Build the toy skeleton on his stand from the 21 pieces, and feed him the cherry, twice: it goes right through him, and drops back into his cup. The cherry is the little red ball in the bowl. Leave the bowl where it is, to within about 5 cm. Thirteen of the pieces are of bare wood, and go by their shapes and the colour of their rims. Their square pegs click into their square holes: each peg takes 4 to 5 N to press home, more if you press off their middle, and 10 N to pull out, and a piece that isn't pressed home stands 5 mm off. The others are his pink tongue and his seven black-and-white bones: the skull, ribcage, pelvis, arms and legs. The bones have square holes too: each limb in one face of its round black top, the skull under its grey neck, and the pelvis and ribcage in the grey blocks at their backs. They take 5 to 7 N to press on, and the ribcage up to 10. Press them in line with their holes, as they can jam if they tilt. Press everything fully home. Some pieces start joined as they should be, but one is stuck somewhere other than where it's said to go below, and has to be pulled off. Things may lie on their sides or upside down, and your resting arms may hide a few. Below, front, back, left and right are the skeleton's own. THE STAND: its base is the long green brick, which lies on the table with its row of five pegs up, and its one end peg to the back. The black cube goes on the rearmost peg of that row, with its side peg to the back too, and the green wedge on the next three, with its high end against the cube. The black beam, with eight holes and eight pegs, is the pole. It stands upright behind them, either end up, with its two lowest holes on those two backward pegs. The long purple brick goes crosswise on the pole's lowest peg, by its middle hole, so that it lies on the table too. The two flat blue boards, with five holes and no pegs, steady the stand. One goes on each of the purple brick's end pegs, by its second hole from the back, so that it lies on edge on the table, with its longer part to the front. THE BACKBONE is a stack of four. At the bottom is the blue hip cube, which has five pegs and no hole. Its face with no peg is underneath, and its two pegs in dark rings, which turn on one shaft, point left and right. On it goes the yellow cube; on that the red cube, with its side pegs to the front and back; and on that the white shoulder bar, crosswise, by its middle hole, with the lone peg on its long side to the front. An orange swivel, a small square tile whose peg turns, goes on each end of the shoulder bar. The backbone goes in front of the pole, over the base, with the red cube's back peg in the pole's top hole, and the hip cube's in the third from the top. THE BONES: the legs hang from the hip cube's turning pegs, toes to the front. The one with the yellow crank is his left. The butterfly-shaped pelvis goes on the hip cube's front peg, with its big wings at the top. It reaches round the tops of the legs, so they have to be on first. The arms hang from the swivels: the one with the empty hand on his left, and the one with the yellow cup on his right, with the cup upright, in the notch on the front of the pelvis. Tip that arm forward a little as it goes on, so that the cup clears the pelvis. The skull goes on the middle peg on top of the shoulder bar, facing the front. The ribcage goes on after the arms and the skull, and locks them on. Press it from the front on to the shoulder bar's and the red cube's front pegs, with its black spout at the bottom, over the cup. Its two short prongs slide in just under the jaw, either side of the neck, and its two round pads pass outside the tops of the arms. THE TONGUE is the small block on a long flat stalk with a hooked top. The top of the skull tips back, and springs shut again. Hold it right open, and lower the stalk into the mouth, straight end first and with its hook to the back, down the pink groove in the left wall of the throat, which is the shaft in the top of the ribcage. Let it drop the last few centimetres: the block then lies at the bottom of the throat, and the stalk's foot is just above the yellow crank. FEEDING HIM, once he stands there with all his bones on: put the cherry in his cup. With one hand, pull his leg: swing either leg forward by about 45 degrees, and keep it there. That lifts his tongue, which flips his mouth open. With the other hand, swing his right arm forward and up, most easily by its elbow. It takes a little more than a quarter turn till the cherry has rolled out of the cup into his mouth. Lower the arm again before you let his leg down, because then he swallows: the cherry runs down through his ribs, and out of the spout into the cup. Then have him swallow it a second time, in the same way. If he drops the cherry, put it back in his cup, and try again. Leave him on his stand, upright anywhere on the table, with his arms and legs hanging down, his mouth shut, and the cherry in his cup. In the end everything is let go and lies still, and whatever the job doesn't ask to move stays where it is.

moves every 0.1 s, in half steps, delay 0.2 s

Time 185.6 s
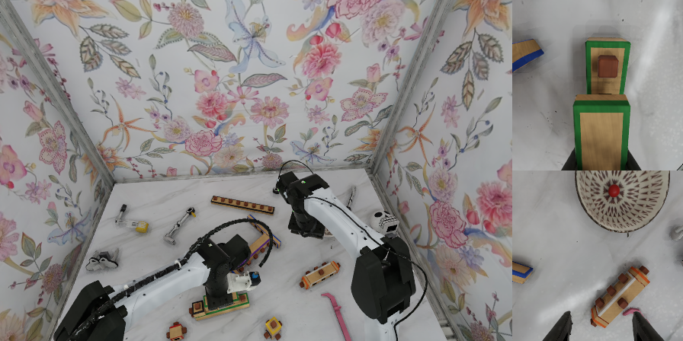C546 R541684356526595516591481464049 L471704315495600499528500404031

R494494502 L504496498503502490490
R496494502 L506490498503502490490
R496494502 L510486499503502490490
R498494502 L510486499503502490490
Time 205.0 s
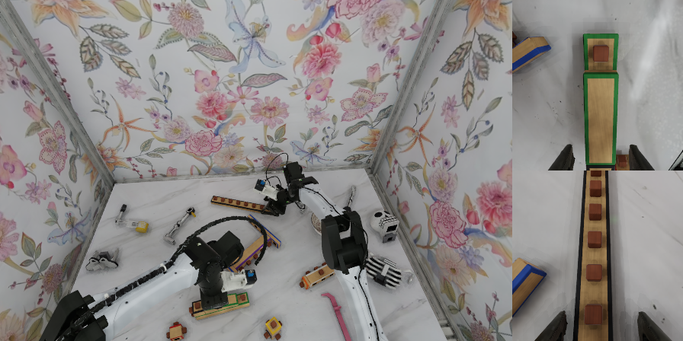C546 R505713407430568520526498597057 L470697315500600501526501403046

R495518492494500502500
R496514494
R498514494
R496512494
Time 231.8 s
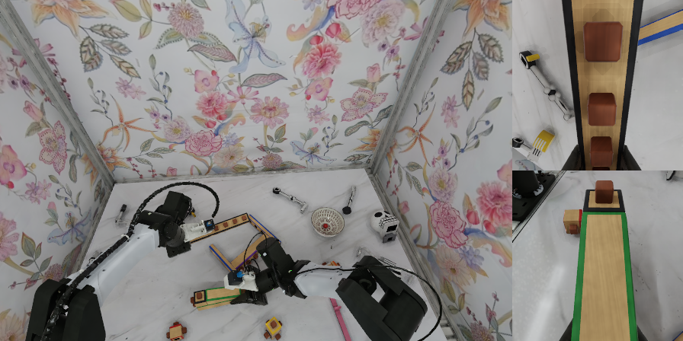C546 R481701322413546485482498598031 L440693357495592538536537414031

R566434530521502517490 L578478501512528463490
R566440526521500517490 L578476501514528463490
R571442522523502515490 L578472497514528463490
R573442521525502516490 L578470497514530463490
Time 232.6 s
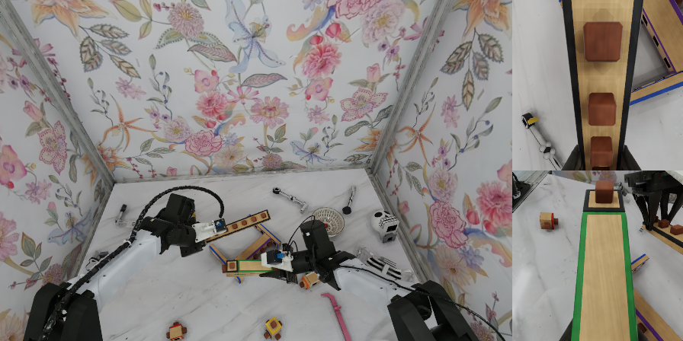C546 R503685334407536505496476597031 L457691358528586542529534411031

R578452499531504514490 L577452487518534461490
R578452497533506512490 L579450483518536461490
R569460492531504510490 L573452481518534463490
R569462486534504508490 L576444477518538461490
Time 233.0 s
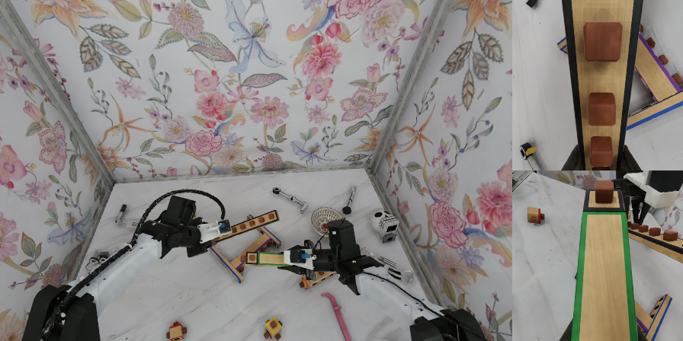C546 R519679337406529519507461592031 L467688357546578542524534409031

R571464484536506508490 L580440471521540459490
R555474483528504508490 L566444474518534465490
R539476482524500505490 L568440466520538463490
R531480484522500503490 L570434462522542461490
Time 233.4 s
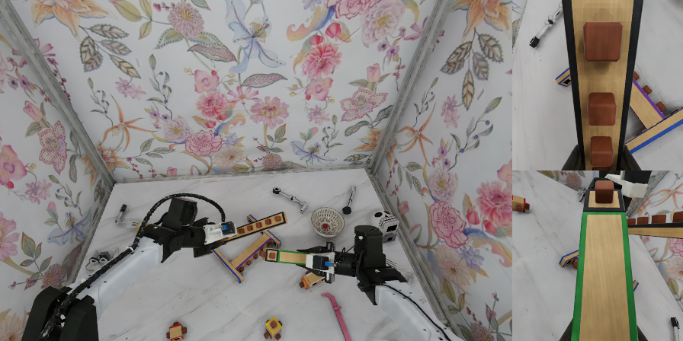C546 R530675337408523531515448584031 L475685355559570539518536408031

R521484485516498503490 L575428453523548457490
R513488489510498503490 L578424445525550455490
R502490492504494504490 L574422436525552455490
R500492494502494504490 L568422432527554456490
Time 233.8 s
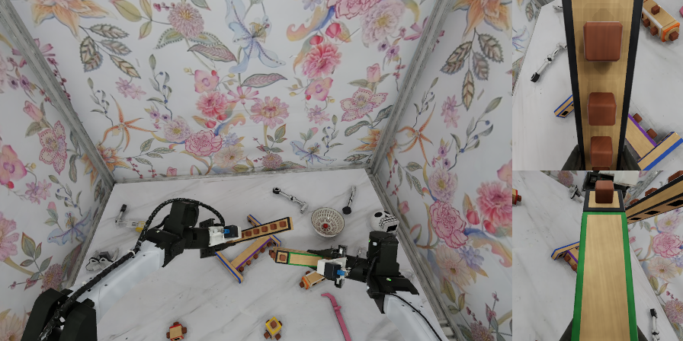C546 R533673336408521534516442580031 L483680352574559533510539408031

R500492494502496504490 L565420428527554456490
R502494494 L557424427527552458490
R502494496 L542434436522544465490
R502492496 L536440440520540469490
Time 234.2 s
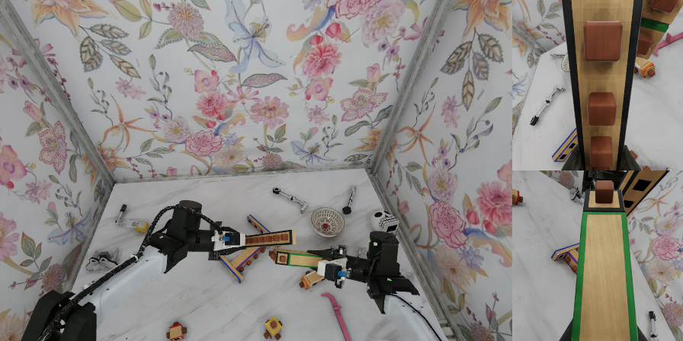C546 R533673335408520533515441580031 L493673345588543521499545411031

R502490496 L530446444520536473490
R502492496 L528454444518534475490
R502490496 L523458447515530477490
R502490496 L517462453513526479490
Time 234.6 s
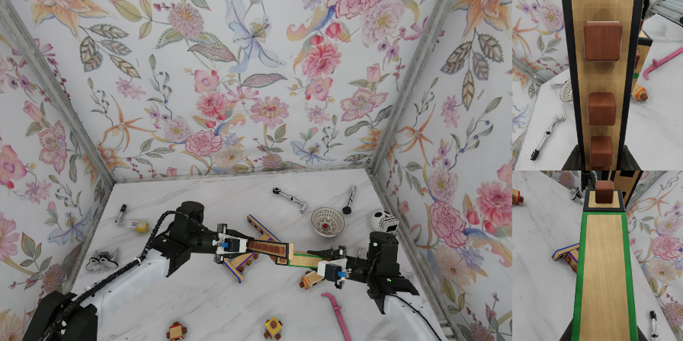C546 R533673335408520533516442580031 L498669340594533511493550414031

R502492496 L517466457511524483490
R502490496 L517470459511522485490
R502490496 L518472461509520487490
R502490496 L516476463507518486490
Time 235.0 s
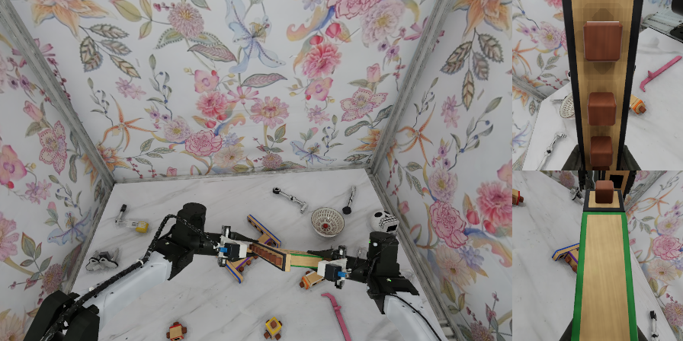C546 R533673335408520533516442580031 L501666337596527506489555417031

R502490496 L512480467505516488490
R502490496 L506484472505514490490
R502492498 L504488474502512492490
R500494498 L502490474502512492490
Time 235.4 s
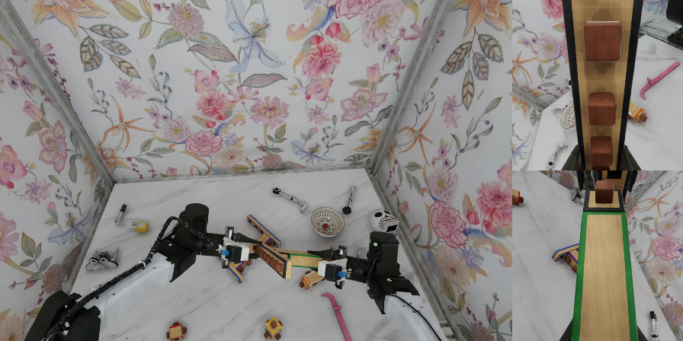C546 R533673335407519532516442580031 L503665336597525504489557418031

R500496498 L501490476502512492490
L502490474500512494490
L502490474500512494490
L501490476500512494490
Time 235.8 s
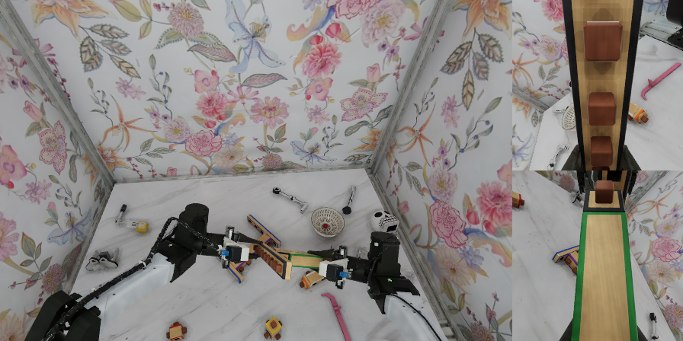C546 R533672335407519532516442580031 L503664336597525504489557419031

L501490476500512494490
L501490476500512494490
L501490476500512494490
L501492476500512494490
L501492478500510494490
L499494484502506496490
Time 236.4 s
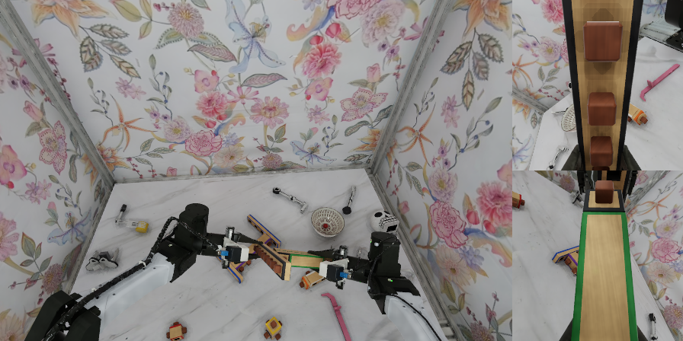C546 R533672335407519532515441579031 L503664335597524502487557419031

L499494488
L499494490
L499494490
L499494490
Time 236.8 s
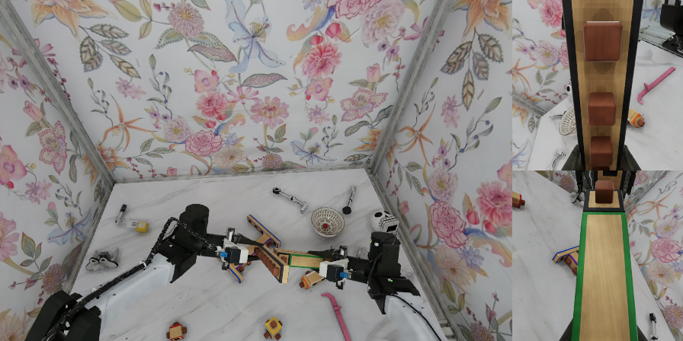C546 R533672335407519532515441580031 L503664334597523500487557419031

L499494490
L499492490
L499492492
L500490494
L500494496
L500494496
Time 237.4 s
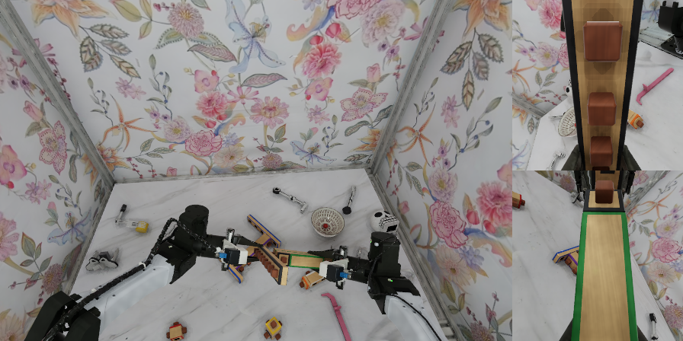C546 R533672335407519532515441580031 L503664333597523500486557419031

L500496496
L498496496
L498496496
L498496496
L498494498
L500494498
L500496498
hold
L500496498
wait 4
L504498496
L510500495
L510502495
L512502497
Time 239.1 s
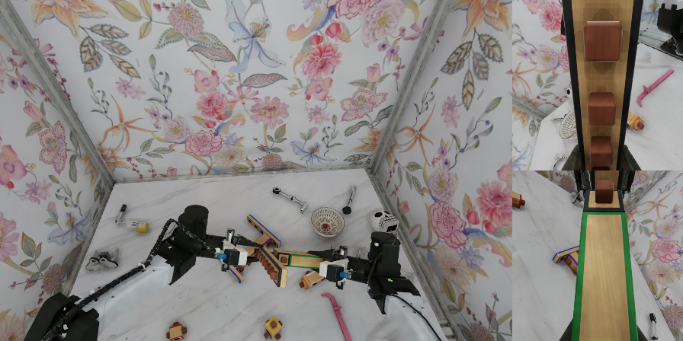C546 R533672335407519532515441580031 L504663332598522499486558420031

L512502501
L510502503
L506504506500494500490
L501506510500494502490
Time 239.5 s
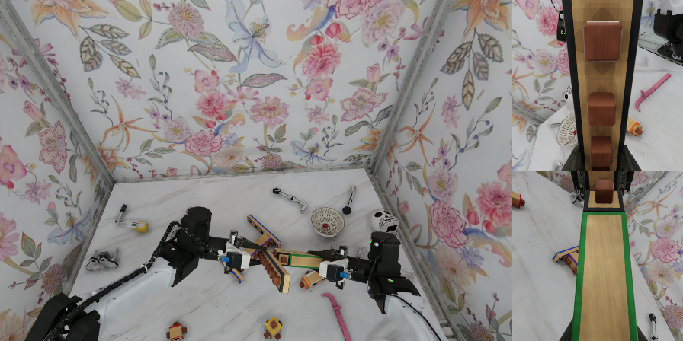C546 R533672335407519532515441579031 L506663330598521496484558420031

L499506512500492502490
L499504512500494502490
L499504512500494502490
L499504510500494502490
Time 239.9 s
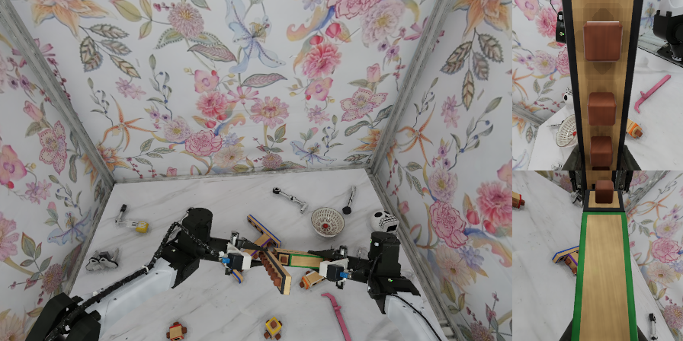C546 R533672335407519532515441579031 L506663330598521497485559420031

L499504510500494502490
L499504512500494502490
L499504512500494502490
L499504510500494502490
L499504510500494502490
L499504512500494502490
L499504510500494502490
L499504510500494502490
L499504512500494502490
L499504510500494502490
L499504510500494502490
L499504510500494502490
L499504510500494502490
L499504512500494502490
L499504510
L500502508
L500502506
L500502506
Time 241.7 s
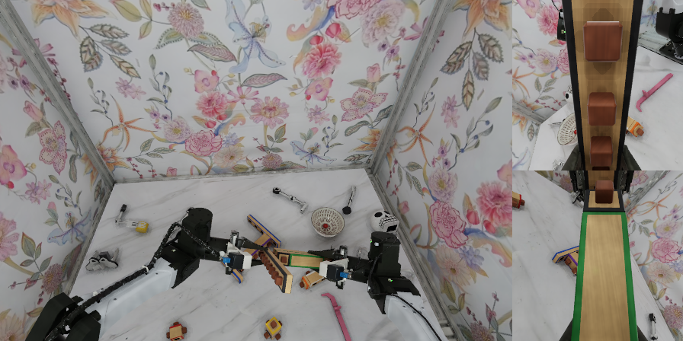C546 R533672335407519532515441579031 L506663330598521498486559420031

L500502506
L500502504
L500502506
L500502504
L500502504
L500502504
L500502504
L500502504
L500502504
L500502504
L500502504
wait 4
L506502502
L512504503
L512504503
L510504503
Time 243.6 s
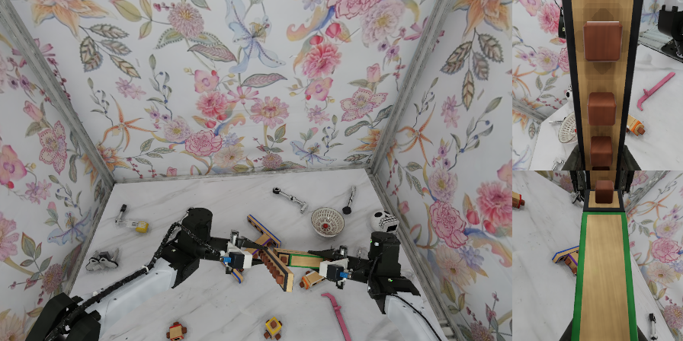C546 R533672335407519532515441579031 L506663331598521500487559420031

L508506504
L506506504
L506506504
L506506504
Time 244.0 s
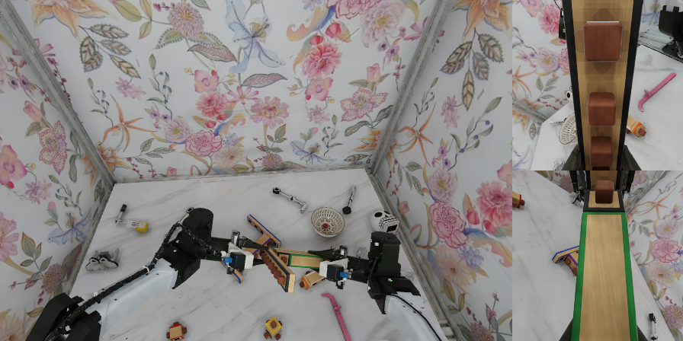C546 R533672335407519532516441579031 L507663331598521500487559420031

L506506504
L506506504
L506504504
L504502502
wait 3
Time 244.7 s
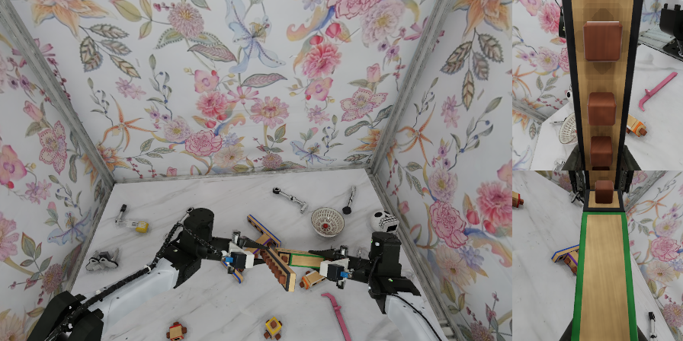C546 R534672335407519533516441579031 L507664331598521500487559420031

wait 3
L508502500
L512502503
L512502501
R496498498 L510502499
R494498496 L508500497
R494496496 L508500497
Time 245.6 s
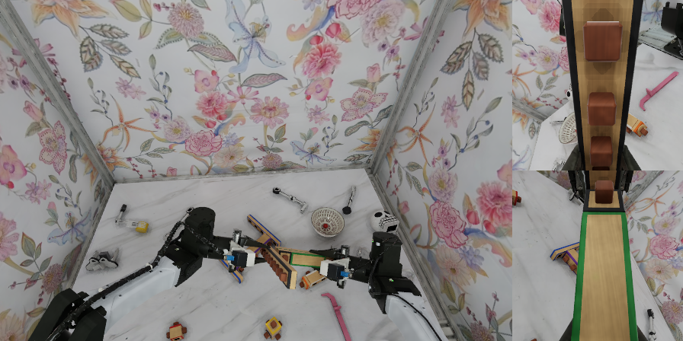C546 R534673335408519534517441579031 L507664332598521500487558420031

R494498496 L508500497
R494498496 L508500497
R494496496 L508500497
R494498496 L508500497
R494498496 L508500497
R494496496 L508500497
R494496496 L508500497
R494498496 L508500497
R494496496 L508500497
R494496496 L508500497
R494496496 L508500497
R494496496 L508500497
R494496496 L508500497
R496498498 L512502499500504500490
R500500500500500500490 L516504503500506498490
L516502501
R494498496 L512502495
R491496491 L511498491
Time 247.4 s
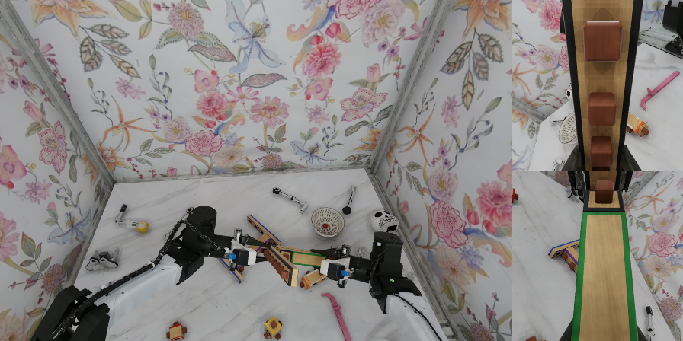C546 R535673336409520536518441579031 L508665334598522500487558420031

R491496491500494502490 L511498489
R491496491500494502490 L509498489
R491496491500494502490 L509498489
R491496491500494502490 L509498489
R491496491500494502490 L509498489
R491496491500494502490 L509498491
R491496491500494502490 L509498489
R491496491500494502490 L511498489
R491496491500494502490 L509498491
R491496491500494502490 L509498491
R491496491500494502490 L509496489
R491496491502494502490 L511496489
R491496491502494502490 L509496489
R491496491502494502490 L509496489
R491496491502494502490 L509498489
R492496494500496502490 L506498494502506498490
R496498496 L502498498502508496490
R498500498500500500490 L498500502500510496490
R500500500 L496500504502510496490
L496500502502506498490
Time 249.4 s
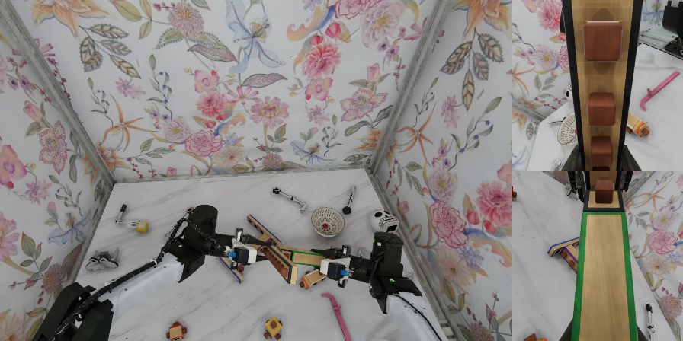C546 R535673336409520536518442579031 L508665334598521497485557419031

L494498500
R504502502 L494496502
R506502502 L494496504
R506502502 L494496504
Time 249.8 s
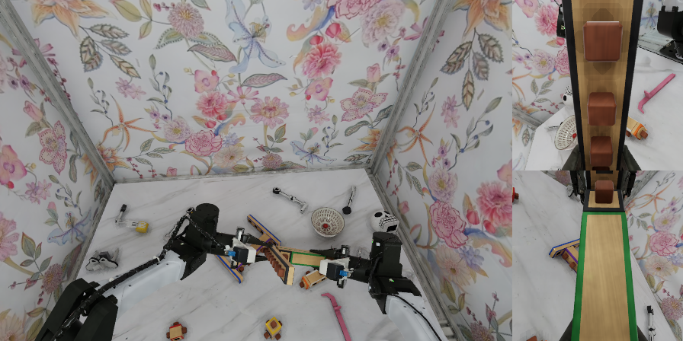C546 R535673336409520535518442579031 L509665334598520494483557420031

R506502502 L494496504
R506500502 L494496504
R506502502 L494496504
R504502502 L496498502
R504502502 L498498500
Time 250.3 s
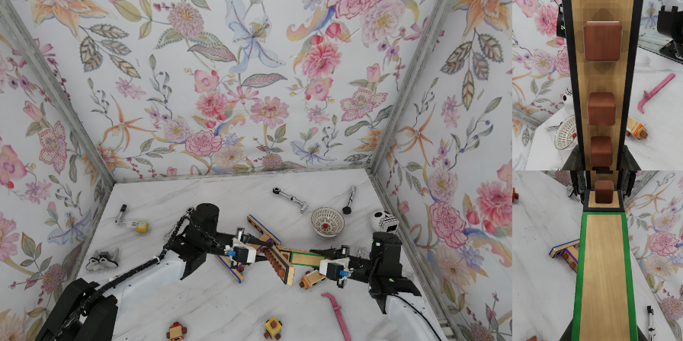C546 R535673336409520535518442579031 L509665334598520494483557420031

R506502502
R506502502
R506502502 L498498500
R506502502 L498498500
R506502502
R504502502
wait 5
R498498500 L502500498
R494496496502498502490 L504502498
R492494496 L506504496500502500490
R492494496502496502490 L508504495
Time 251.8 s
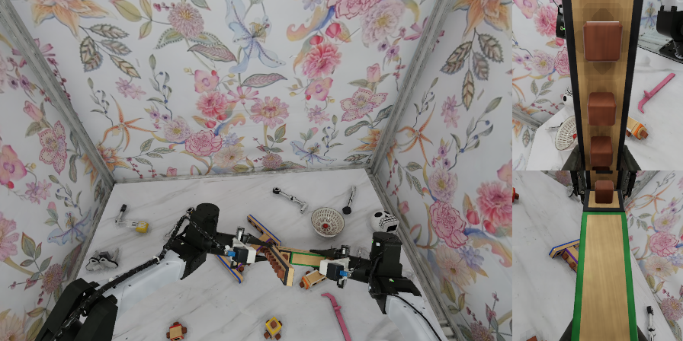C546 R535673336409520535517441579031 L509665334598520494483558420031

R490496495 L510506495
R490496495 L510508495
R490496495 L508508499
R490498495 L508508500
